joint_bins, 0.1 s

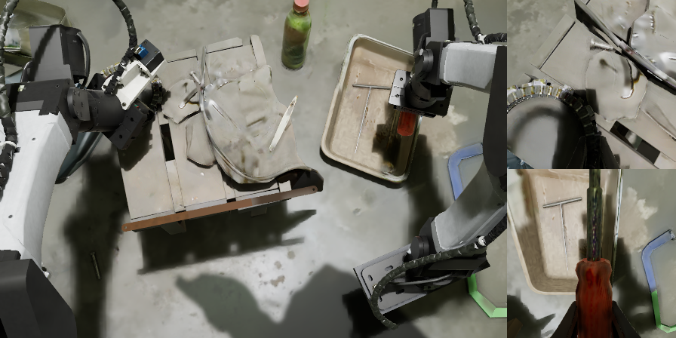R joints -23 106 48 -24 7 15, 277 -398 204, 9 -16 -98, -62 -78 7, 30. L joints -17 109 84 -46 24 44, 391 71 347, 17 -47 -87, -91 -41 5, 15. Camera 61 18 1054, 24 -10 -97, -38 -92 0

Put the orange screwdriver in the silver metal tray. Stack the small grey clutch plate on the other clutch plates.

128 138 125 141 128 131 0 128 128 128 128 128 128 0
